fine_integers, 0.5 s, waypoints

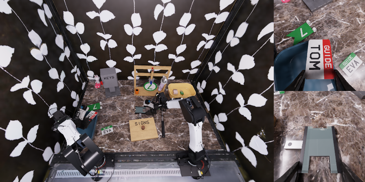R 375 -21 13, 5 82 -57, 100 -6 0, 69. L 237 410 126, 61 -23 -76, -36 -93 -1, 53. Camera -131 74 873, 64 -2 -77, -1 -100 1
37537,-2135,1334,-16942,-16023,-8888,6929,23661,41047,12588,27896,-5307,10442,5345

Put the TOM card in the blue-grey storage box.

37535,-2126,1337,-16932,-16035,-8889,5843,22977,44444,4127,29253,-4416,11555,4200
